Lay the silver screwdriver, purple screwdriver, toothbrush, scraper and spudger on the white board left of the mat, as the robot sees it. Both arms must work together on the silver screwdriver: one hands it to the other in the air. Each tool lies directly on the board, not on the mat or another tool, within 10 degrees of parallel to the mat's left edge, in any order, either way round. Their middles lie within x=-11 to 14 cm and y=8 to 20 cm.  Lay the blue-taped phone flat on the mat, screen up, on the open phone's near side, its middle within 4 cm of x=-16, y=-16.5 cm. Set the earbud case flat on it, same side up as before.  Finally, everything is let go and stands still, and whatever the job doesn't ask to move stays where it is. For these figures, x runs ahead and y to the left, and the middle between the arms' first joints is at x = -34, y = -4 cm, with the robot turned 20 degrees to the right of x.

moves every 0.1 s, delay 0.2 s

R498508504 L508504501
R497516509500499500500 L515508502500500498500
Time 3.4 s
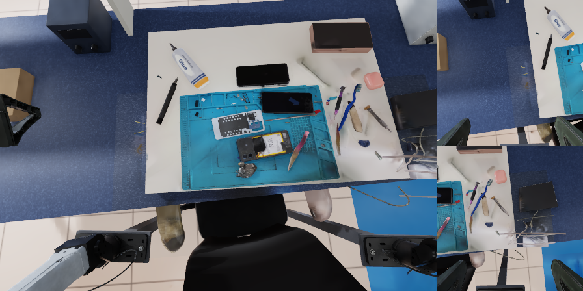C578 R635573273501589546600501495092 L412572279497588548600503500092

R495523513500497500500 L522511503500499496500
R492524514501496499500 L525511502501498495500
R491525514501494499493 L527510502501498493500
R491525514501493499493 L527510501500497491500
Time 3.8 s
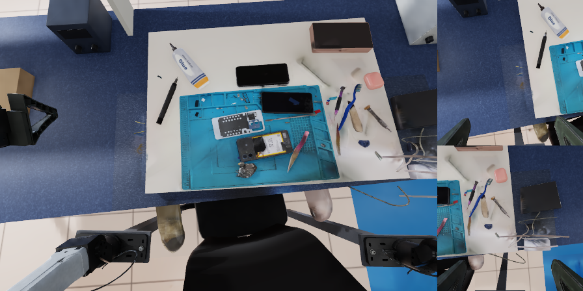C578 R634579277500589545600501497092 L418576281501589546600500497092

R492525514501491499491 L528511502500497488500
R491526515500488498494 L529511502500497486500
R490528515500486497491 L532511502500498482495
R489530516499483498493 L534510501499499479495
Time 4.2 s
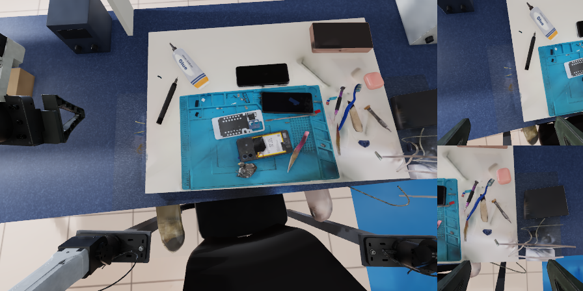C578 R633588282499589546600500502082 L426581282507589546600493497092

R488530516499482498489 L536510500498500476495
R487529517500481499492 L538509500498501474500
R486529516500480499490 L539509499498502472500
R486529516500480499493 L540508498498503470500
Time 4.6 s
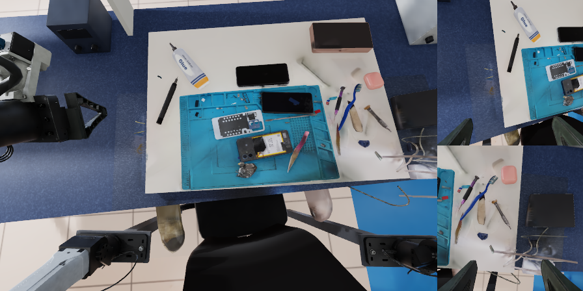C578 R632600288496590544599497517067 L437587284525586544596472499086

R486529516500480499489 L540507497497503469495
R485529516500480499492 L540506497497503469495
R485529516500480499490 L540505496496503469495
R485529516500480499493 L540505495495504468500
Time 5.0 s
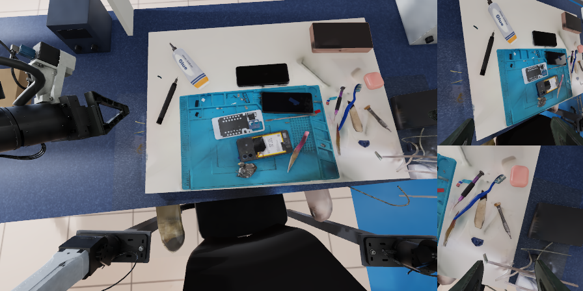C578 R630608293491590542595495531055 L446591286545578544587450498083

R485530515500481500491 L540505494495504468500
R485530515500482500494 L539506492494504468500
R485530515500484500493 L539506490492504469495
R485530516500486500500 L537506490491505469495
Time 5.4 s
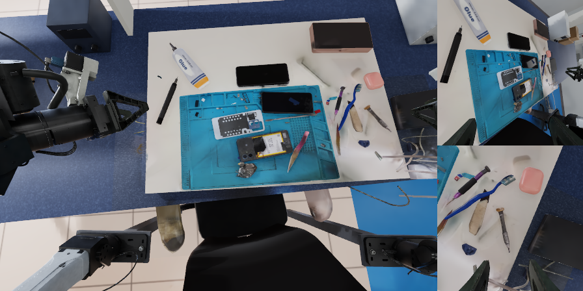C578 R628618299487591540589493545042 L456596289567561543569428496079

R485530516500488501500 L536507490490505470495
R485530515500490501500 L535511490488505471500
R486529514500492501500 L534517491485505474500
R486528513500493502500 L533521492483505476500
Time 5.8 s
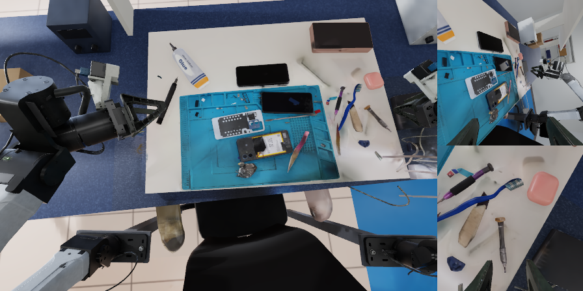C578 R626629305484591538583492555037 L468597290583536542544411490073

R488519508500495502500 L531522493483504479500
R490510503500496502500 L530523494482504482500
R491503501500496502500 L529524497483503485500
R492501502501496502500 L528523500486501487500
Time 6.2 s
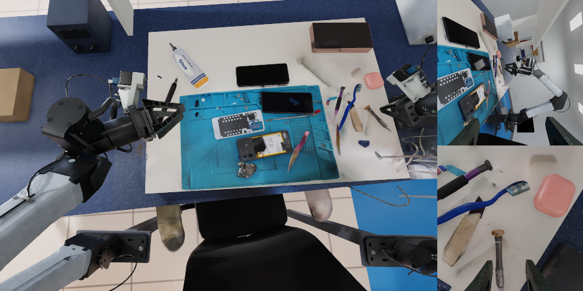C578 R624637308483591537581492558037 L479601289592516536520403490073

R493501502501497502500 L518518501488500492500
R492501502501497502500 L515517503489498495495
R493501501500497502500 L514511504494498495495
R495501500 L516511504496498496500
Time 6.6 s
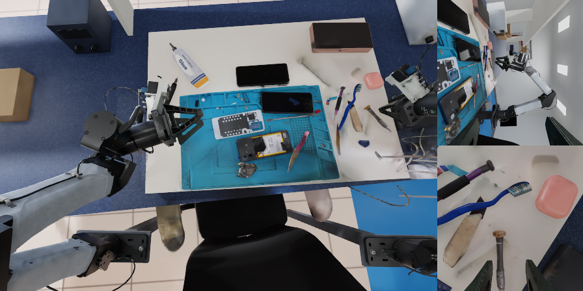C578 R624637309482591537580492559037 L488607288595507530508400499072

R498501500 L511510505495498497500
L509504506497497498500
L508501507499497498500
L509500507501498498500
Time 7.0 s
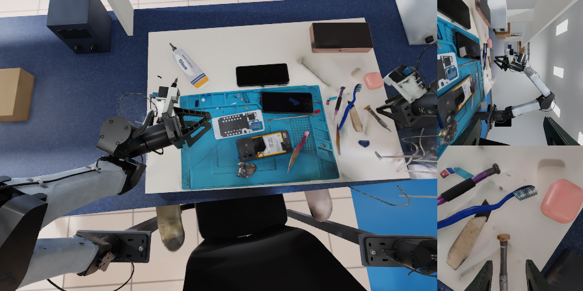C578 R622637309480591536579493561037 L492611288595506530505400504068

L509500508
L510498508
L510496508502498498500
L508495507502498498500
